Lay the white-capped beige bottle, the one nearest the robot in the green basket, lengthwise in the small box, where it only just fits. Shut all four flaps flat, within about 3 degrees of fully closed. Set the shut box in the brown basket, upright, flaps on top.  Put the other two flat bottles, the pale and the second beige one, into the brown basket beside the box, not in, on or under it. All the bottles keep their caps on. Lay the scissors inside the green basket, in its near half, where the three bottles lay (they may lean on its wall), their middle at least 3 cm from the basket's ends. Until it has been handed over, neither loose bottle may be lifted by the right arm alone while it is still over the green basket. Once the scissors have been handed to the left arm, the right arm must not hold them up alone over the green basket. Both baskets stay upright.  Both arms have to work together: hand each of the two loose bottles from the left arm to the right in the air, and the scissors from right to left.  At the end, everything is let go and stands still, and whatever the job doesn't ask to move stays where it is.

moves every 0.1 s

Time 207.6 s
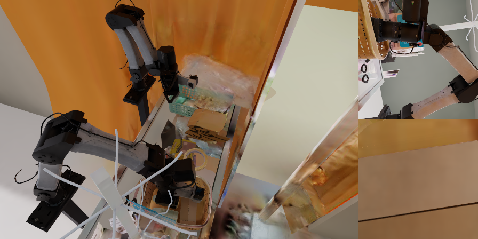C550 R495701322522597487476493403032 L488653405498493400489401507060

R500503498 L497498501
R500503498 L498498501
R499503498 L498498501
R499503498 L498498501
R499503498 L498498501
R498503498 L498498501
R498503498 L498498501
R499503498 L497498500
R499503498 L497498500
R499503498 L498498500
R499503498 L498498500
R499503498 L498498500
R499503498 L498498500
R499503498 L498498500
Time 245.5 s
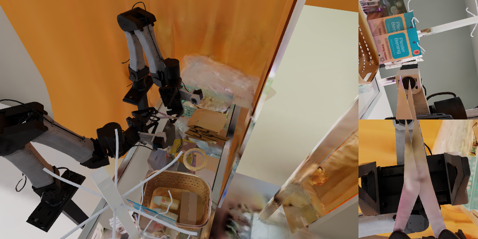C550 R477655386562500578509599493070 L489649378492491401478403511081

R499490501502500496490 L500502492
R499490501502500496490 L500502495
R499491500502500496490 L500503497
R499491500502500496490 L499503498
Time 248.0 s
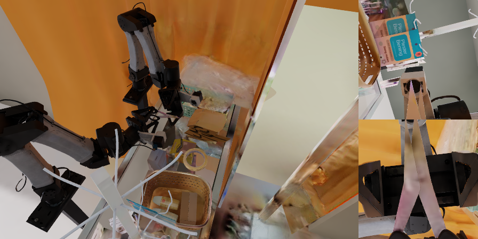C550 R477654386562498578511599493070 L489650376493492401478403510081

R499495500 L499500499500500500460
R499494501501500497490 L498500497500500500460
R499494500501500497490 L499500497500500500460
R499495500 L500500498500500500460
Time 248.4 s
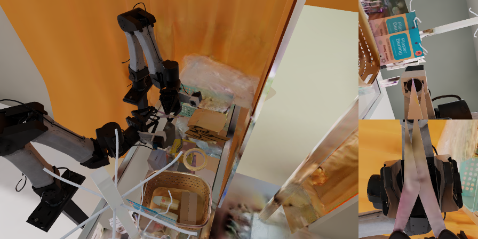C550 R477654386562498578511599493070 L488650376493492401478403510033

R499496501 L501499499500499500467
R498494501 L501500500500499500472
R498494501 L502499500500499500472
R498495501 L502499500500499500472
R498494501 L501500500
R498495501 L501499500
R499494501 L502500500
R499494501 L502499500
R499494501 L502499500
R498494501 L502500500
R499494501
R499494501
R499495501
R499494501
R498494501
R498494501
R499494501
R499494501
R499494501
R499494501
R499494501
R498495501
R498495501
R499495501
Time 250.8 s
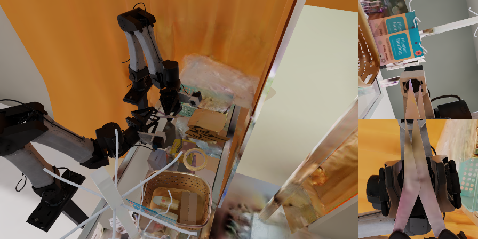C550 R477655386563498578511599493070 L488650376492492401478403510028

R499495501
R499495501
R499495501
R499494501501500498518
R499495501501500498518
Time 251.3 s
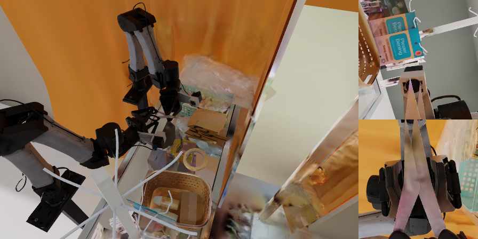C550 R477654386563497578512599494078 L489650375494492401478403509028

R499495501501500498517
L497499500
L496499500
L496499500
L496499500
R494501487498501502500 L501500514502503498490
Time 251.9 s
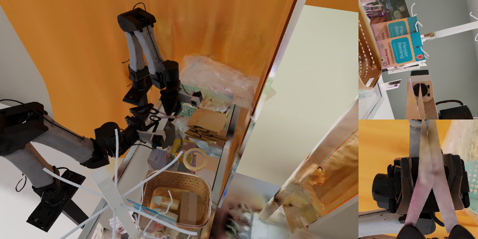C550 R476653386562496578514599494087 L490650375495492400478403509028

R488501475496502502500 L506501529503503497490
R483500464495503503500 L509502541505504495490
R486499466488505505500 L504506543510506490490
R489507474482507510500 L496512539515509486490
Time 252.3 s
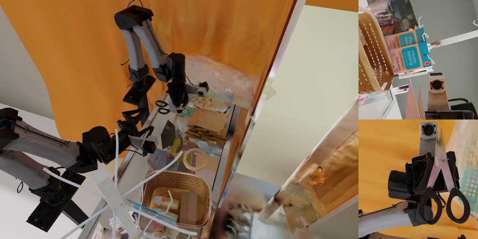C550 R473648377566495575516598492087 L497650385500496400474404504028

R493514481477508515500 L492517533519511484490
R498520483474510518500 L494520530521511484490
R502525482472513519500 L494522528522511485490
R499528482472514520500 L492526529523511486490
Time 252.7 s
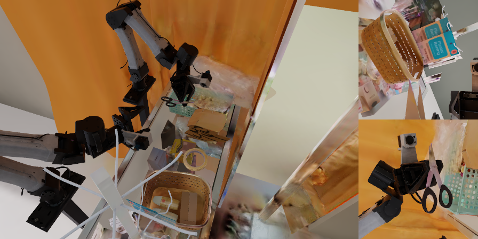C550 R472645373573515567508595471087 L502654395499519402454413484028

R497528481471514520500 L490526530523511487490
R496524479471515519500 L489524531522510486490
R496519477471515518500 L491522531521509486490
R494517475471515517500 L493523531521508486490
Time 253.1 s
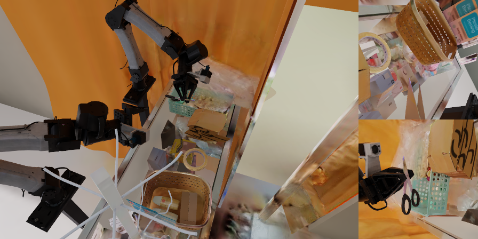C550 R472646371576538553492586450087 L503660403499542409438428468028

R494516474471515516500 L495521530521508485490
R493517473470516516500 L498519530520507485490
R493518472470516517500 L500517529520507485490
R492515470470516516500 L502515529520506485490
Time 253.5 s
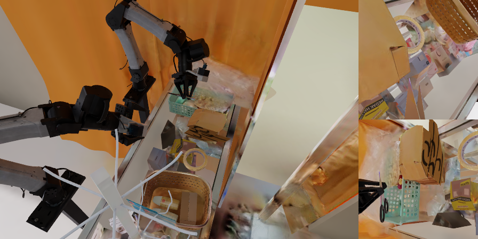C550 R472647368577556532477571433087 L505666413504561421426449457028

R492511468470516515500 L503514528520506484490
R490510468470516515500 L504514529519505484490
R489508468470516515500 L505512529519505483490
R488508468472516514500 L506509528517504483490
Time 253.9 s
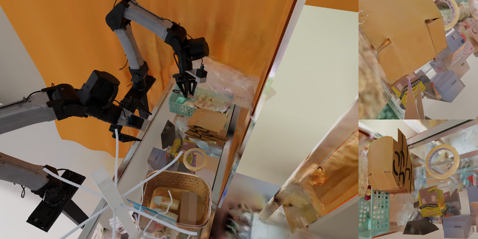C550 R472647365573568509463550422087 L508672422512576436417472451028

R488507470477513512500 L503504520512504487490
R488506470480512510500 L502504517510503490490
R488505473482511509500 L500506515508503492490
R490502476483510508500 L499506514507502493490
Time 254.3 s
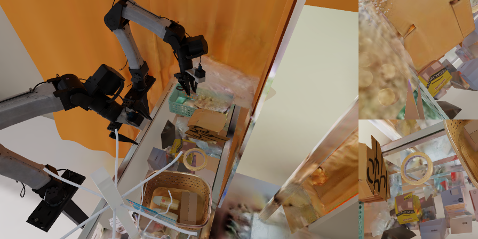C550 R472648361569572492454535419087 L512674427520582446413489451028

R490502479485509508500 L497505513506502494490
R491501479486508507500 L497504510504502495490
R491501481489507506500 L497502506502502497490
R490500480486507507500 L496501503
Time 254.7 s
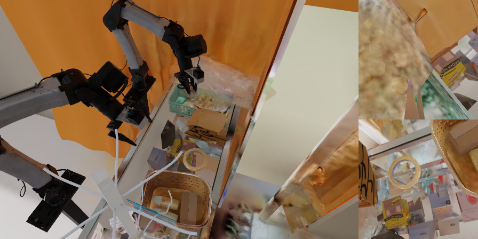C550 R471648359565574484449527419087 L513675431524584452412498452028

R490499479483509508500 L495500500
R490498478481510509500 L494500499497501500490
R490499479483509508500 L494500499496500501490
R489500479487507506500 L494499498496500501490
